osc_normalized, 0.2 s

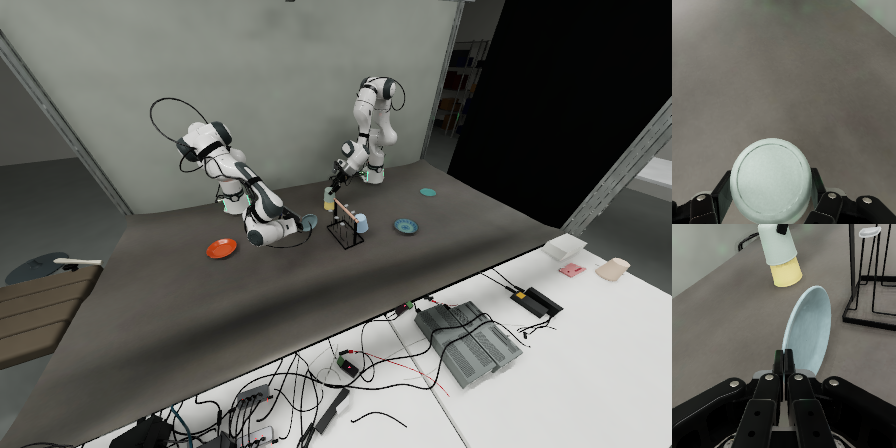R 438 -211 124, -65 62 -43, 75 59 -29, 4. L 196 63 124, -23 -57 -79, -92 39 -1, 67. Camera 1357 -377 828, -73 30 -62, 39 92 0

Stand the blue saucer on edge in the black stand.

[-0.011, 0.067, -0.016, -0.004, -0.003, 0.002, 1.00, 0.005, 0.012, 0.006, 0.001, -0.008, 0.004, 0.38]
